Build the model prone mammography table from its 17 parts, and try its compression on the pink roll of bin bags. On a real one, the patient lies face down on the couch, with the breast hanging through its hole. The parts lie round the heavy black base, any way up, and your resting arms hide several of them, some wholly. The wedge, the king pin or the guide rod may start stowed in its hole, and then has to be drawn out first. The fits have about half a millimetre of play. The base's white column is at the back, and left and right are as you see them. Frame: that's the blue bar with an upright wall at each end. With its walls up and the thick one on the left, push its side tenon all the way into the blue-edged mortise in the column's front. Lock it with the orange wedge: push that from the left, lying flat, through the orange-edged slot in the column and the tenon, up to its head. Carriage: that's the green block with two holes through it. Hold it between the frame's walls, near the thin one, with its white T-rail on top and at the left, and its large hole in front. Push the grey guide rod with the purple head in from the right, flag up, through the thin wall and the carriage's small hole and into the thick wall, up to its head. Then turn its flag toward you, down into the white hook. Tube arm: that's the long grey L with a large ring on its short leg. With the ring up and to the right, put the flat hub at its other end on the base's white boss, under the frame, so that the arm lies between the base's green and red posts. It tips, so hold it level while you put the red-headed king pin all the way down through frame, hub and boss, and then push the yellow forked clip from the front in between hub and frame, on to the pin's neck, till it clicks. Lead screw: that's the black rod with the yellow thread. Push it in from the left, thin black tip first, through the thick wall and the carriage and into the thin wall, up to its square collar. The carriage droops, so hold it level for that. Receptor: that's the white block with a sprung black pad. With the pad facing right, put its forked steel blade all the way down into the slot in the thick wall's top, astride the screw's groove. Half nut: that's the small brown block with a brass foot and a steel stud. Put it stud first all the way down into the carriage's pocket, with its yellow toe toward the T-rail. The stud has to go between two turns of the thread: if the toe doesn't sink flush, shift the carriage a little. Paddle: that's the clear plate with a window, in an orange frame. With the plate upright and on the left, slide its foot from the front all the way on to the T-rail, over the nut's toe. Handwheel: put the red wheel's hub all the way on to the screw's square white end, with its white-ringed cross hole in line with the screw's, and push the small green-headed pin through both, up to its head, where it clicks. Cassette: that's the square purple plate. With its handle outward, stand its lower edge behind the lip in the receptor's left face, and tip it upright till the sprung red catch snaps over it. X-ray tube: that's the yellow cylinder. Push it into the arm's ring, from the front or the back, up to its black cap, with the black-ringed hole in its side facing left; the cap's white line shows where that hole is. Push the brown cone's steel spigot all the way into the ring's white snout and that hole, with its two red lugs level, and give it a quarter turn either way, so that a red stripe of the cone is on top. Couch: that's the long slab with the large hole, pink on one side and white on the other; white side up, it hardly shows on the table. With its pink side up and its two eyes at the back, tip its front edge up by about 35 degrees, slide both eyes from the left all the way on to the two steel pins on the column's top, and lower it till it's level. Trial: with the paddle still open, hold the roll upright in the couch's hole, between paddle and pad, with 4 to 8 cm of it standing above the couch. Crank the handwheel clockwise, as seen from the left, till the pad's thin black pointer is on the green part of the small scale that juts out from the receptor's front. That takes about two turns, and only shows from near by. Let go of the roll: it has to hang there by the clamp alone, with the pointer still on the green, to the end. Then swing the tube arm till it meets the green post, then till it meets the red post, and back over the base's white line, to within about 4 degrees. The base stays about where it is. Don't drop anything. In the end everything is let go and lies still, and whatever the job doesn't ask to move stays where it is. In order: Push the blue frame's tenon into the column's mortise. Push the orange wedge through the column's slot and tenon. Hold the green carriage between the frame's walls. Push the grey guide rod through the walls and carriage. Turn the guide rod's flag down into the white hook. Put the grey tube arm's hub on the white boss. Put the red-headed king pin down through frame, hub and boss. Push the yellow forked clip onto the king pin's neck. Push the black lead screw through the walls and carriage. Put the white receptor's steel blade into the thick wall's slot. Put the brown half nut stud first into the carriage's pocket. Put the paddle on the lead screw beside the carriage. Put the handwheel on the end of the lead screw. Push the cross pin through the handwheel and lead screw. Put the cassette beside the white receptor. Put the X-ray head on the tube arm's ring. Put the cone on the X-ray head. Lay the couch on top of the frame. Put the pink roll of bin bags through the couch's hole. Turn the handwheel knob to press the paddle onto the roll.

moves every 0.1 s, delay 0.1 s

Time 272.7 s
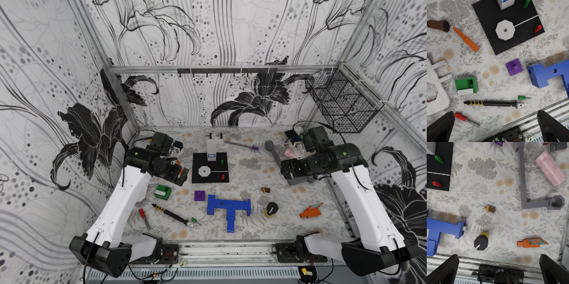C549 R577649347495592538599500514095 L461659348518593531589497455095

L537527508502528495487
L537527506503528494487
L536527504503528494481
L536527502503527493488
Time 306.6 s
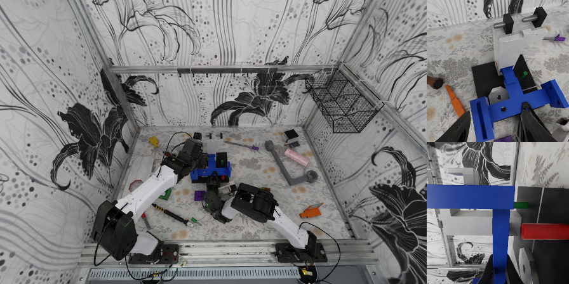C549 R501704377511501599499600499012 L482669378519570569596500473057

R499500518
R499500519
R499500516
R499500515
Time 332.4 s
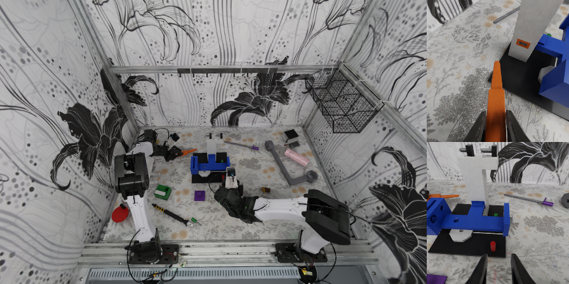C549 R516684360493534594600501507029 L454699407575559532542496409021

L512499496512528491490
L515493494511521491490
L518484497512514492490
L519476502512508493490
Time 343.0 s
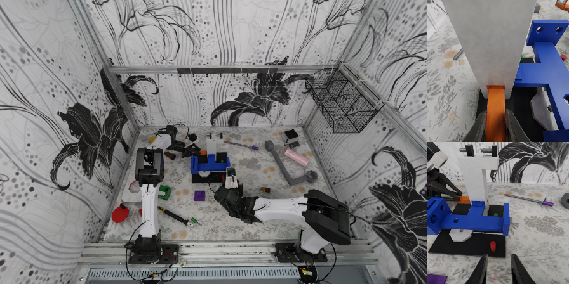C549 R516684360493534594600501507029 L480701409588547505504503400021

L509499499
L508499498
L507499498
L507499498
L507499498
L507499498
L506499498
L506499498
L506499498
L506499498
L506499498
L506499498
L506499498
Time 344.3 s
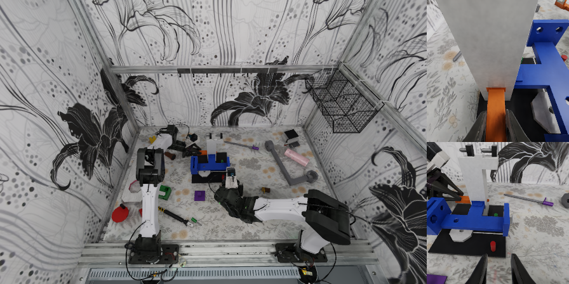C549 R516684360493534594600501507029 L481701409588548505503504400021

L506499498
L505499498
L505499498
L505499499
L504500499
L506499498
L508498498
L510498497501502499490
L511497497501502498490
L510497497
L510497497
L510497497
L510497497
L510497497
L510497497
L510497497
L510497497
L510497497
L509497497
L510497497
L510497497
L509497497
L504499498501501499490
L499500500501500500490
L500500500500500500518
L500500500501500500518
L500500500500500500516
L491500502
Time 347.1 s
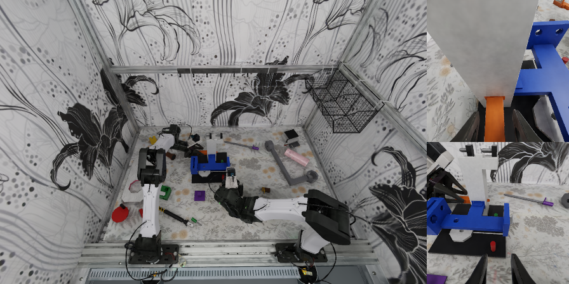C549 R516684360493534594600501507029 L484701409588547503501506400037

L482500504499496501500
L478501506499495501500
L467495504498495501500
L462488501498496502500
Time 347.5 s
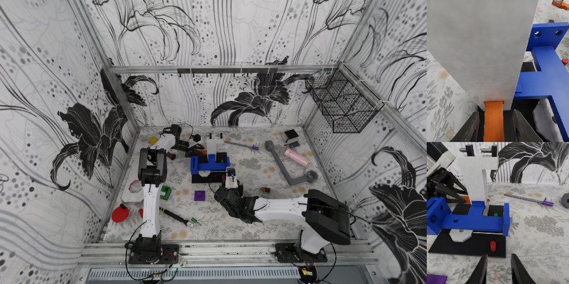C549 R516684360493534594600501507029 L484700409588547503500507400038

L471488498
L472487492497497502500
L471488484495495503500
L470484483495494504500
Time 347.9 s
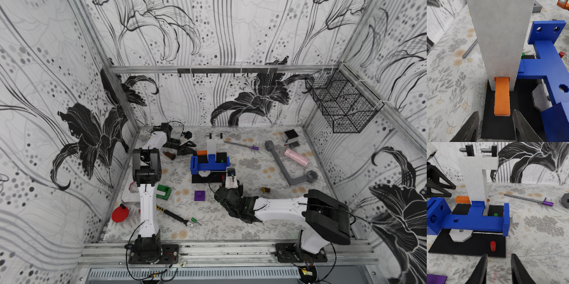C549 R516684360493534594600501507029 L473697410588548508506505400038

L464476480496492505508
L463469480499491506508
L465470477498491507500
L465475474497490508516
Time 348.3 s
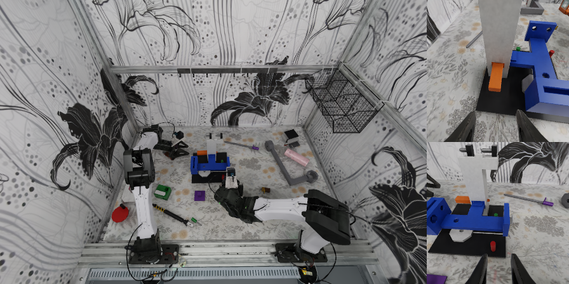C549 R516684360493534594600501507029 L462693406586549513515500401045

L465480472495488508516
L465484469494487508509
L466484467494486508518
L467485466495486508517
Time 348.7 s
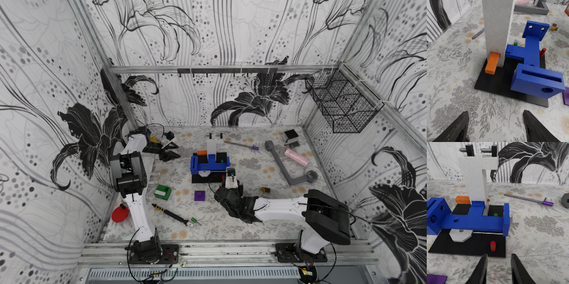C549 R516684360493534594600501507029 L451687398582553521527496404066

L468486465495486509509
L470490464495486509505
L471493462494485508505
L473496461494485508500
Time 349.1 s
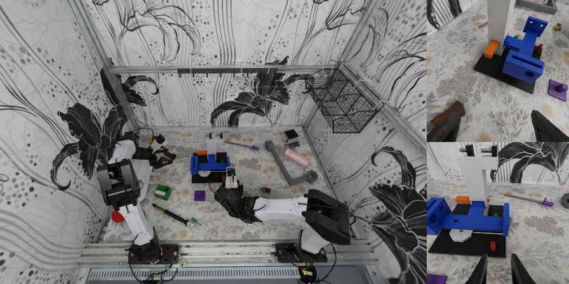C549 R516684360493534594600501507029 L442683387576558530541492409082

L475499460494484508500
L477501459494484508500
L480503460494485508500
L481506460494484508500
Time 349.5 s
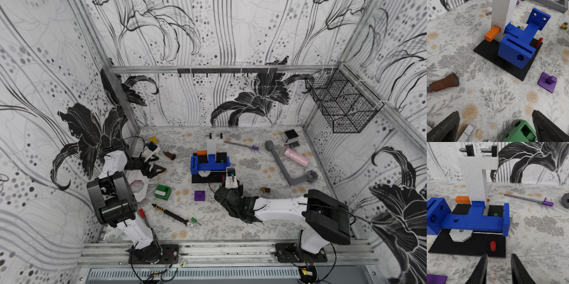C549 R516684360493534594600501507029 L434682375568562538556489418083

L483509458493484507500
L486511460493485507500
L488514461493484507500
L490518460492483508500
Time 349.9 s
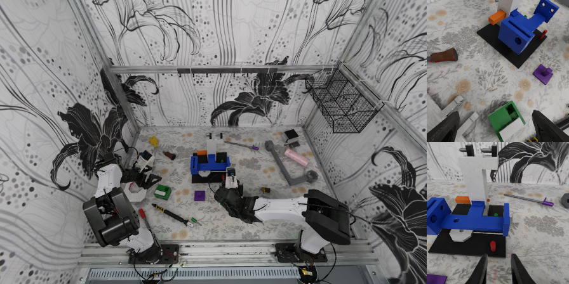C549 R516684360493534594600501507029 L430684362560567544569486429083

L492518464493485508500
L493521466493483509500
L494526466492482509500
L494524471493484508500
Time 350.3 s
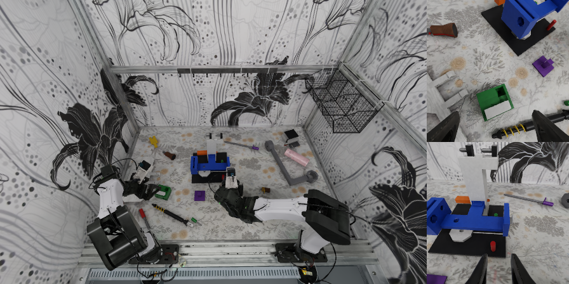C549 R516684360493534594600501507029 L430689351550572549579485441083

L495525479494483511500
L496528486495481514500
L500530498498480515500
L499524512501480515500
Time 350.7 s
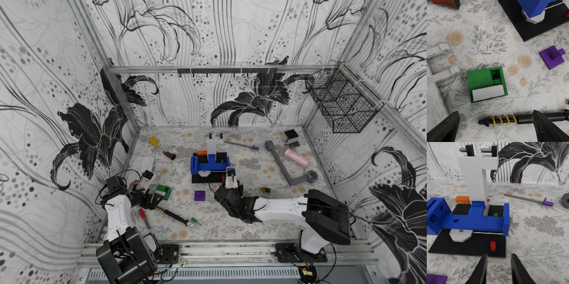C549 R516684360493534594600501507029 L432697343538578550588487454083

L494517522504480513500
L489513523505482510500
L486510520505486508500
L486508518505489507500
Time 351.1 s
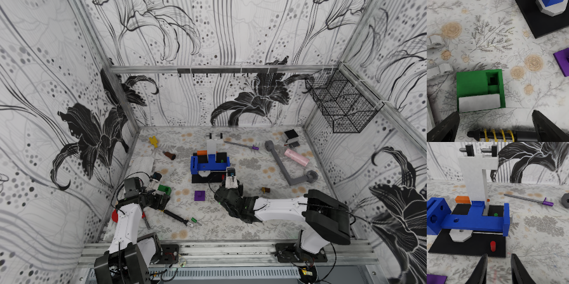C549 R516684360493534594600501507029 L436703345527581552592493462083

L489508514504492506500
L492508511504495506500
L493508510503495505500
L494508510503496505500
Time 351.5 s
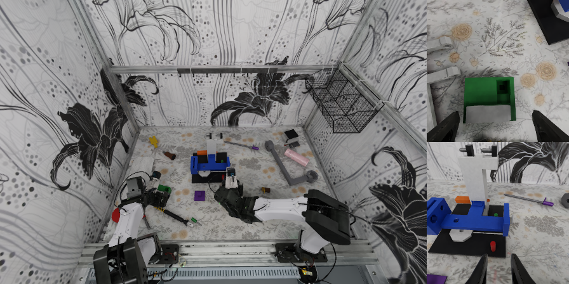C549 R516684360493534594600501507029 L434706349522580556595496469083

L494508509503496505500
L493505507503497505500
L493503505503497505500
L493501504503497505500
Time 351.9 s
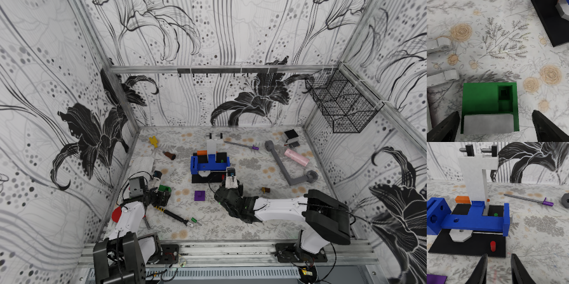C549 R516684360493534594600501507029 L435708351522580556595496469083

L493501502502497505500
L494502501502497505500
L494502501501498505500
L495501501501498504500
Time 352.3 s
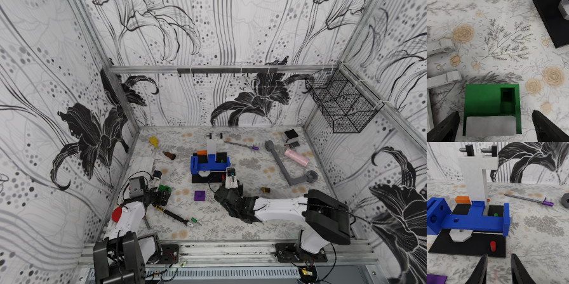C549 R516684360493534594600501507029 L434708351520580557595497470083

L495498502502498503500
L497498501
hold
hold
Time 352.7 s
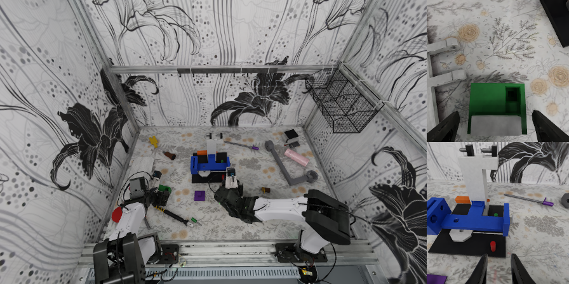C549 R516684360493534594600501507029 L433708352516580558596501472083

hold
hold
L503507505
L505513510500501498500
L504514511
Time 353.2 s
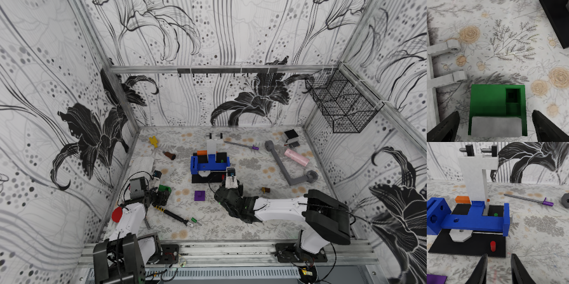C549 R516684360493534594600501507029 L433709352516579558596501472083

L502513511
L502508512
L502508512
L501508509
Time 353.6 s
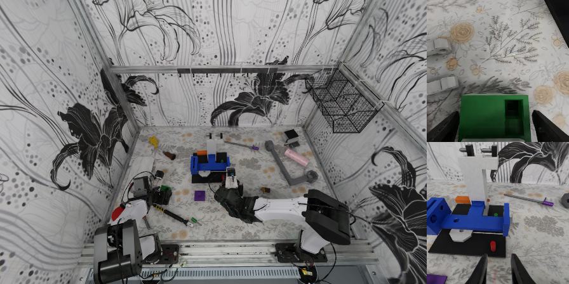C549 R516684360493534594600501507029 L434713355518580558596499471083

L500507508
L500507508
L501508507
L501508506
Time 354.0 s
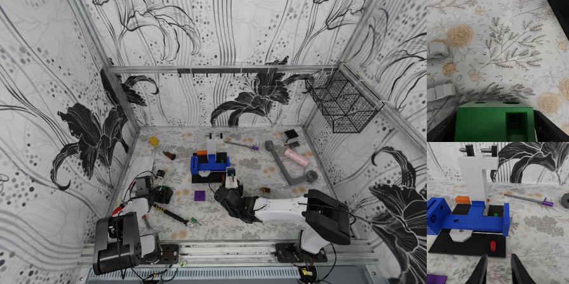C549 R516684360493534594600501507029 L435715357518579558596500471083

L500505504
L499503503
L499502501500499500460
L500503500499499500460
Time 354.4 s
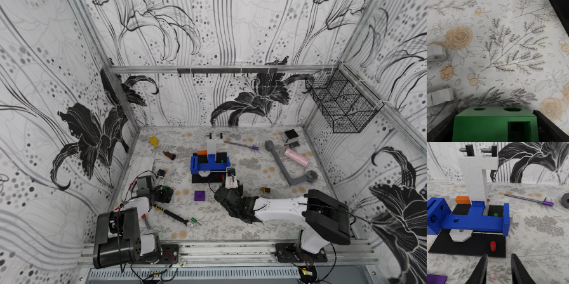C549 R516684360493534594600501507029 L435716358518579559596500471074

L500503499499500500460
L500503499499500500460
L500503499499500500460
L500503499
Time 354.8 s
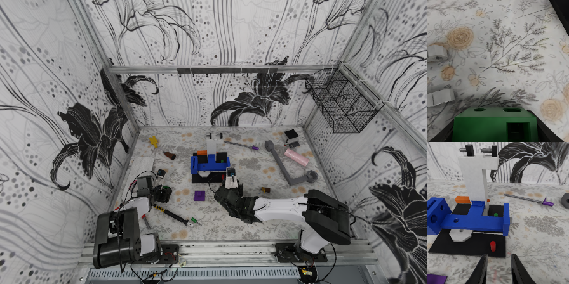C549 R516684360493534594600501507029 L435716359517579559596500472066

L500503499
L500503499
L500503499
L500503498
L500503498
L500503498
L500503498
L500503498
L500503498
L500503498
L500503498
L500503498
R506497501504504500500 L499491500
R513495502508507500500 L499479503500500500490
R518493502511510500500 L501465506500502500490
